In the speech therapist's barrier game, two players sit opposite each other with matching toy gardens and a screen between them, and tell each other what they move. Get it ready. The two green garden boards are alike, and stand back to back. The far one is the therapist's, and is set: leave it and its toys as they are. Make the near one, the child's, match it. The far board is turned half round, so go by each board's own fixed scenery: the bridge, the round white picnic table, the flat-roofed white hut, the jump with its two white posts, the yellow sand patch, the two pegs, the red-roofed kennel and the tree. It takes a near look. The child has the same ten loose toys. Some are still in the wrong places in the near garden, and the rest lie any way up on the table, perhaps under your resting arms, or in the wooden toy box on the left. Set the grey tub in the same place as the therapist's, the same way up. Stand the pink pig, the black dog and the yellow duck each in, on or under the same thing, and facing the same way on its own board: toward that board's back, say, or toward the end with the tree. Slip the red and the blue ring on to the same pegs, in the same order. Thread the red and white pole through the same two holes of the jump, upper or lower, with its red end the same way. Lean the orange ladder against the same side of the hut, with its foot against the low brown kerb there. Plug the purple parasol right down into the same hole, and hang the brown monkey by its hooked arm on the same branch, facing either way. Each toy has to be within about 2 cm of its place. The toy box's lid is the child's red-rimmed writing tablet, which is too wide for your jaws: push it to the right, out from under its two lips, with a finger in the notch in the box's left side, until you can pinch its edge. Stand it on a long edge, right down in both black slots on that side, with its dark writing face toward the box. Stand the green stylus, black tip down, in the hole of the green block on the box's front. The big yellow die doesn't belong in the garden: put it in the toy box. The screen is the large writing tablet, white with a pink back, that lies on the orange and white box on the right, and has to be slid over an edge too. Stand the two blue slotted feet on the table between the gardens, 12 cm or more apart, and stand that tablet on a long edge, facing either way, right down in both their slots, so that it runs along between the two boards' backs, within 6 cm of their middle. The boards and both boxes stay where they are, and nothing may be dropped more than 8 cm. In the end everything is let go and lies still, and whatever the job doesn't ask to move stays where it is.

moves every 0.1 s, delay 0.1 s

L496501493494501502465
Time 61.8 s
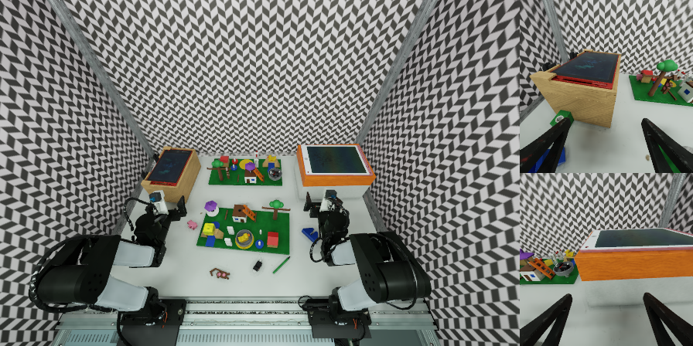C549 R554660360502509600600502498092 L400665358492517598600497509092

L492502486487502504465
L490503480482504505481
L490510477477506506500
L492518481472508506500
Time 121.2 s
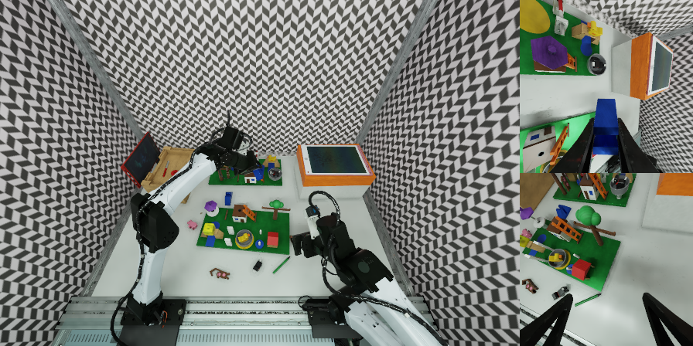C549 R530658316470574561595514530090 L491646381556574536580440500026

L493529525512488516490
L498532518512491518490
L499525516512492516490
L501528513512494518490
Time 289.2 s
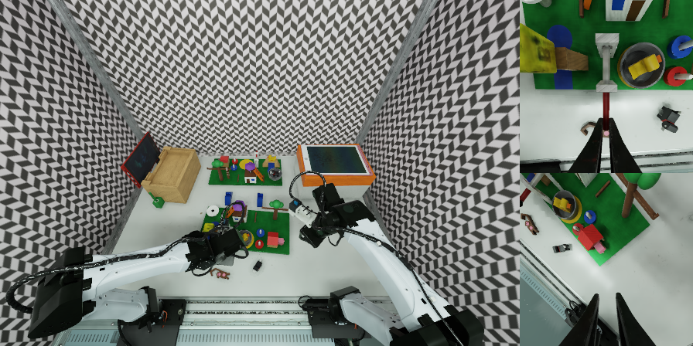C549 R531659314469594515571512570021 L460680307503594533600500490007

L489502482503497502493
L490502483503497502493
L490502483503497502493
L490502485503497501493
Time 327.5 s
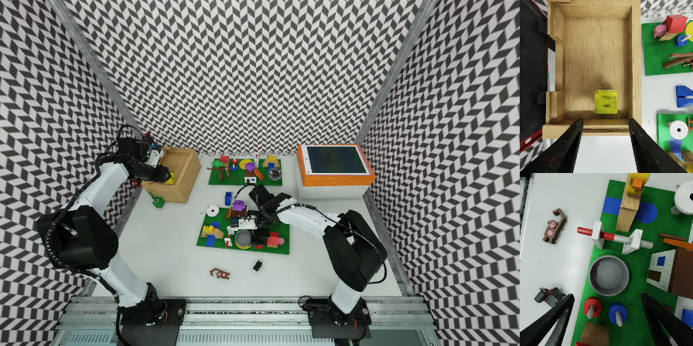C549 R482679323451587493487501599086 L389655378506587550599499489058

R493506500
R488513501501501500500
R487515500
R488518499
R489516498
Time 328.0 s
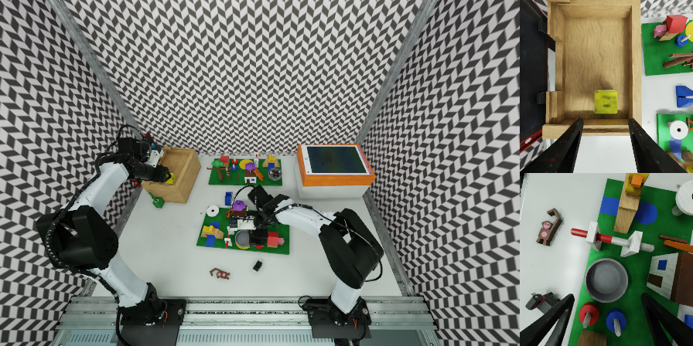C549 R480682323450586493487500599086 L389655378506587550599499489058

R490515500
R493513499
R494512500
R494511499
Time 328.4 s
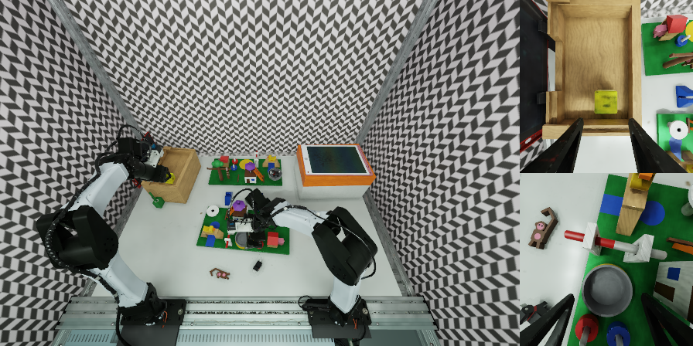C549 R478685323449586493487500599086 L389655378506587550599499489058

R493511499
R495512499500500498500
R497511499
R499509500
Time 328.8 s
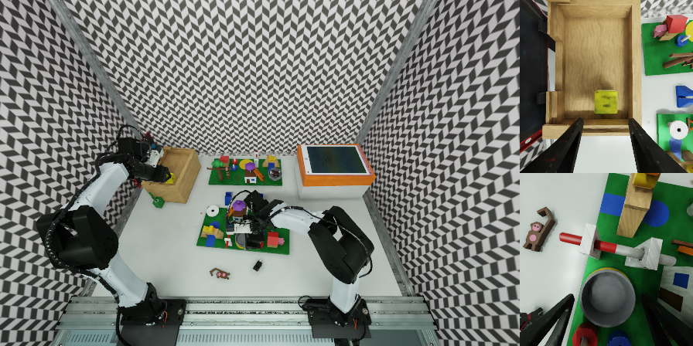C549 R477688323449586493486500599086 L389655378506587550599499489058

R499505500
R499505500
R499504499
R499505499
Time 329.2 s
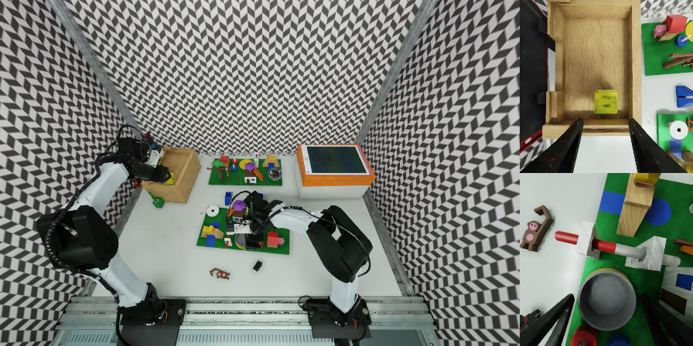C549 R477688323449586493486500599086 L389655378506587550599499489058

R499504499
R500503500
hold
hold
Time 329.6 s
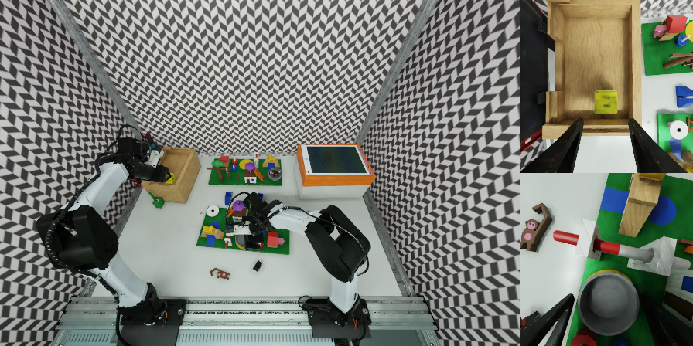C549 R476689322450586493486500599086 L389655378506587550599499489058

hold
hold
hold
hold
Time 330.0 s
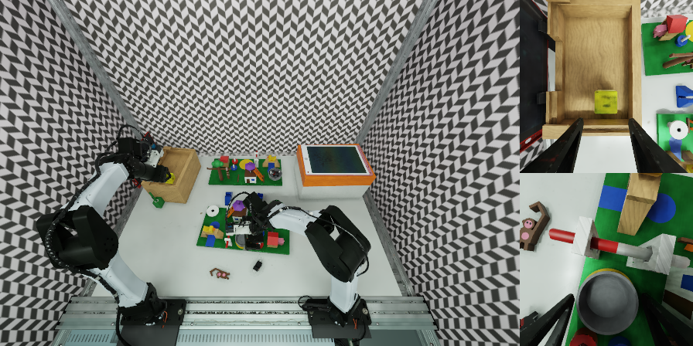C549 R477689323451587493487500599086 L389655378506587550599499489058

R499499500499500501472
R499499500499500501472
R499499500500500500483
R499499500500500501490
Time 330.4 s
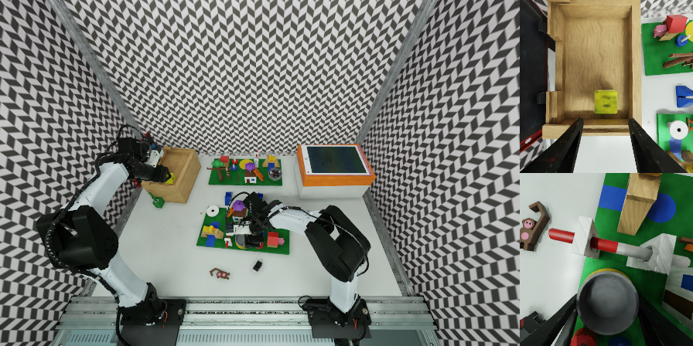C549 R477690323451587493487500599069 L389655378506587550599499489058

R499499500500500501490
R499499500500500500490
R502482501
R504464502499501499490
R511454497499504498490
R519449492500506498490
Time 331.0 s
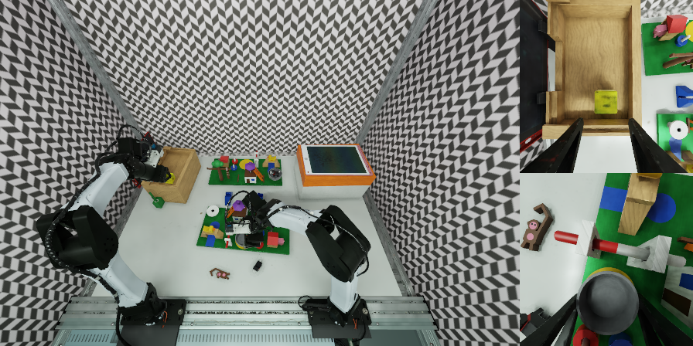C549 R477687322452587492487502599069 L389655378506587550599499489058

R527441486501512498490
R531436485501517497490
R515441499501522497490
R498448513499523496490
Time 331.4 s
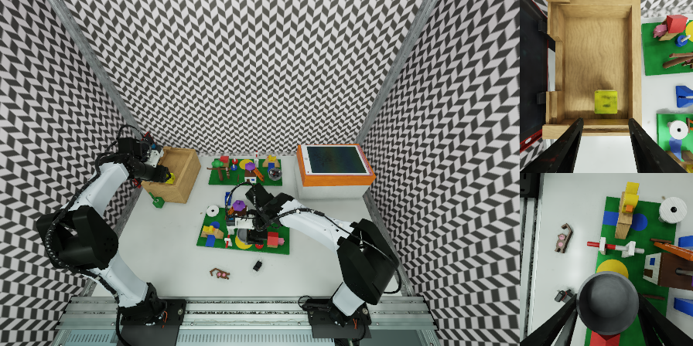C549 R480671320451587498495500600069 L389655378506587550599499489058

R481462526499521497490
R475475528499517498490
R476486525499514498490
R484492519499510498490
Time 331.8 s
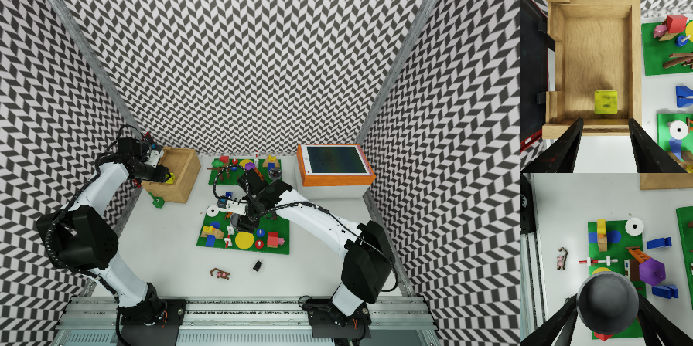C549 R474655327451587509515499599069 L389655378506587550599499489058

R480492521501509500490
R476493524502508501490
R469495528503508502490
R475496523503507501490
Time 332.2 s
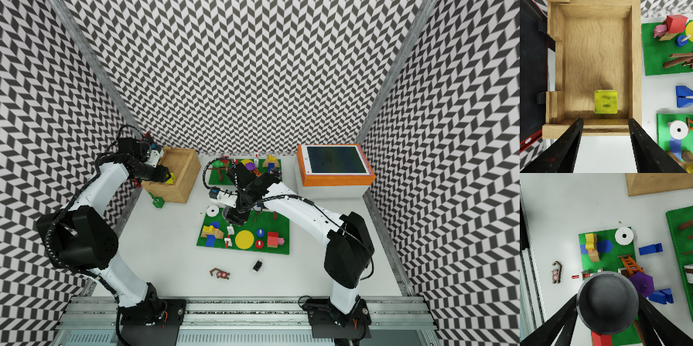C549 R466654334452587512523500597069 L389655378506587550599499489058

R475500523503507502490
R472501525504506503490
R466504530505506504490
R472503526505505503490
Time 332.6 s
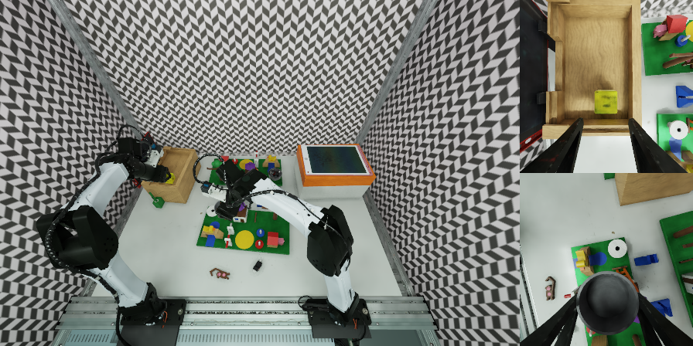C549 R457657340452586514528500596069 L389655378506587550599499489058

R473507525504505503490
R473509525504506504490
R469512527505506504490
R476510521504505503490
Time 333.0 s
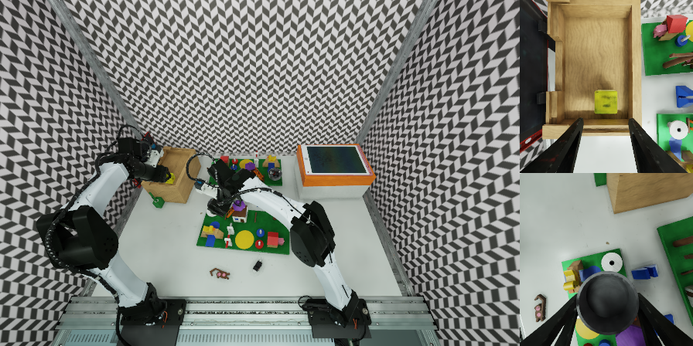C549 R449662347451586517532500595069 L389655378506587550599499489058

R481511516504503503490
R486509512504502503490
R487508512504501503490
R488510511504501502490
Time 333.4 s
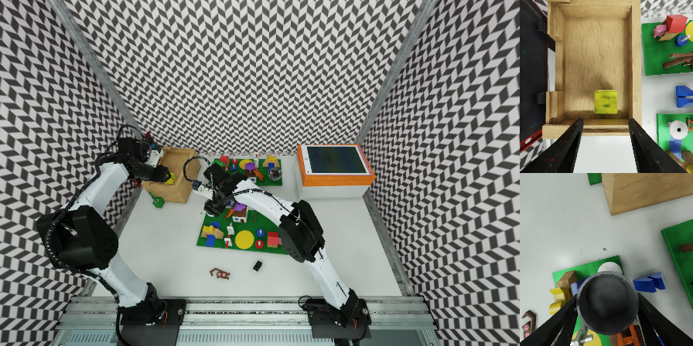C549 R444669349451586517535500594069 L389655378506587550599499489058

R489510509503501502490
R489505509504501502490
R490501509504501503490
R491500508504501503490
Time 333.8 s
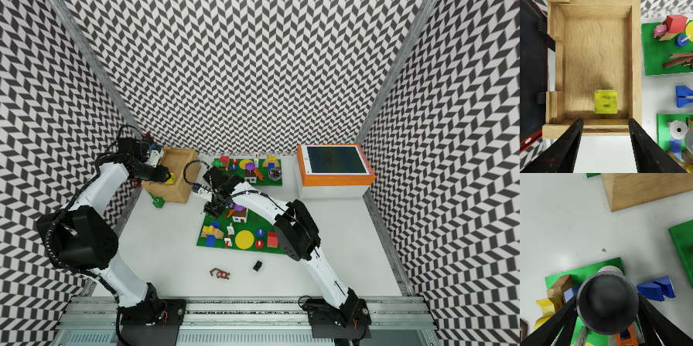C549 R443674350452586517535501594069 L389655378506587550599499489058

R491500509504501503490
R491502508504500502490
R492503507503500501490
R493500506503500501490
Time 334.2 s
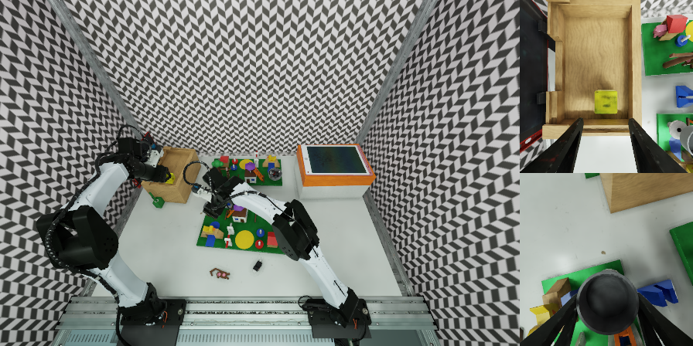C549 R442676351451586517535501594069 L389655378506587550599499489058

R494495507504500502490
R495492506504500502490
R495492506504501502490
R495492506504501502490
R496492506504500502490
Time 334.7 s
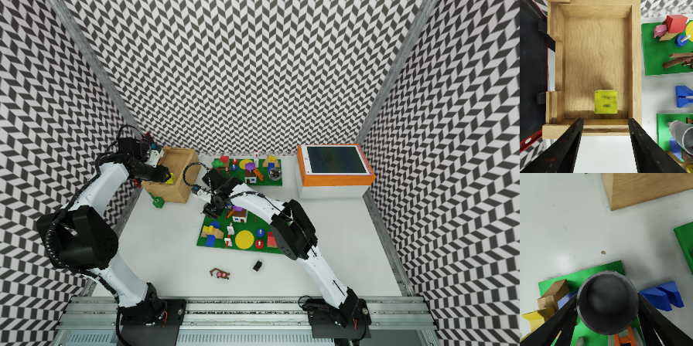C549 R441678351452586517535501594069 L389655378506587550599499489058

R496493505503500502490
R498495504
R499497502
hold
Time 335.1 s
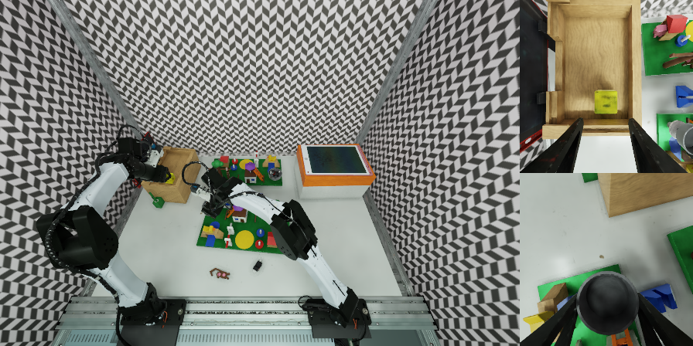C549 R440676352450585520535499594069 L389655378506587550599499489058

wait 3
R501504499499500499490
R502508499
R502511499498500498490
R502513499498500498490
R502516498497500497490
R503518498497500497490
R503517498497500497490
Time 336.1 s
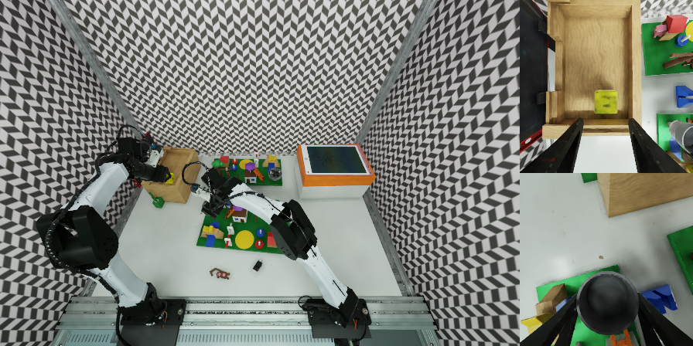C549 R440677352451585520535499594069 L389655378506587550599499489058

R503515498497500497490
R503515498498500497490
R503514498498500498490
R503512498498500498490
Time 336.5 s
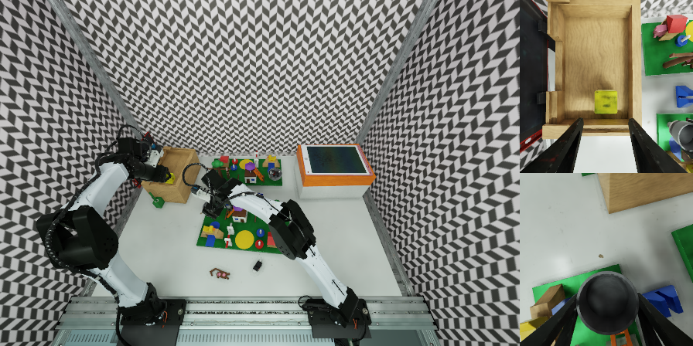C549 R440679352451585519535499594069 L389655378506587550599499489058

R502511498
R503511497498500498490
R503511498498500498490
R503511498498500498490
R503511498498500498490
R503510498
R502507498
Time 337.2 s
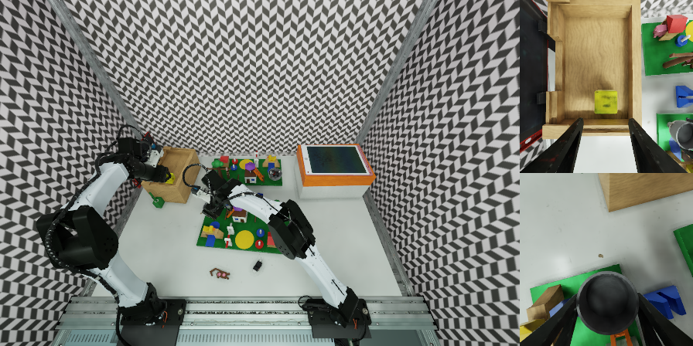C549 R440680352452586519535500594069 L389655378506587550599499489058

R502504499
hold
hold
hold
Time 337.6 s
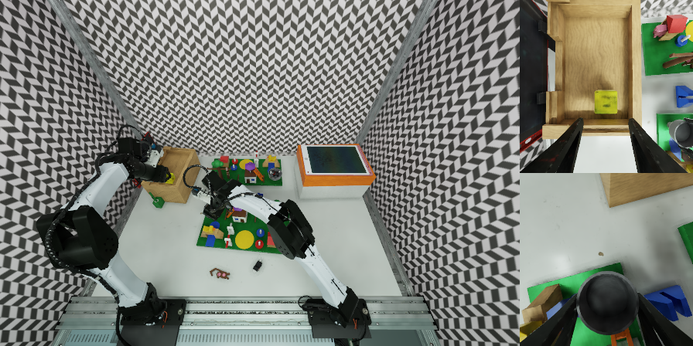C549 R440682352453586518535500594069 L389655378506587550599499489058

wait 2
R500500500500500500523 L504507495498499499480
R500499499500500500523 L508513491495499498480
R512491494498499498516 L517508480493500497489
R523483490496498497500 L525498472493501497500
